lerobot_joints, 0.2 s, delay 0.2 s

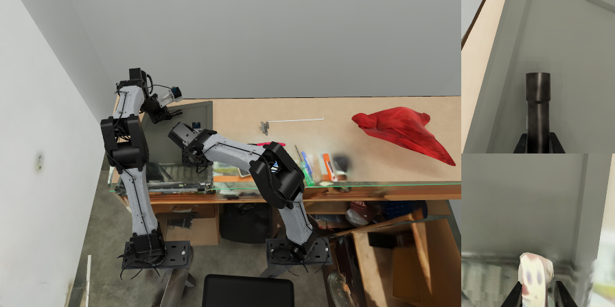R joints 51 116 88 -42 11 46, 312 107 60, 35 13 -93, 7 -99 -11, 27. L joints 8 134 114 -56 25 68, 514 227 56, 27 -39 -88, -89 -45 -8, 18. Camera -159 13 937, 49 -3 -87, -2 -100 2
{"right_j1.pos": 51.4, "right_j2.pos": 116.3, "right_j3.pos": 87.5, "right_j4.pos": -42.3, "right_j5.pos": 11.2, "right_j6.pos": 46.2, "right_grip.pos": 29, "left_j1.pos": 7.8, "left_j2.pos": 134.0, "left_j3.pos": 113.7, "left_j4.pos": -55.7, "left_j5.pos": 24.8, "left_j6.pos": 68.5, "left_grip.pos": 19}

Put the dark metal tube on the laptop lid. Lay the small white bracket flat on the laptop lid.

{"right_j1.pos": 51.5, "right_j2.pos": 123.0, "right_j3.pos": 89.0, "right_j4.pos": -43.3, "right_j5.pos": 10.0, "right_j6.pos": 45.7, "right_grip.pos": 0, "left_j1.pos": 7.9, "left_j2.pos": 135.9, "left_j3.pos": 115.0, "left_j4.pos": -56.0, "left_j5.pos": 24.8, "left_j6.pos": 68.6, "left_grip.pos": 0}
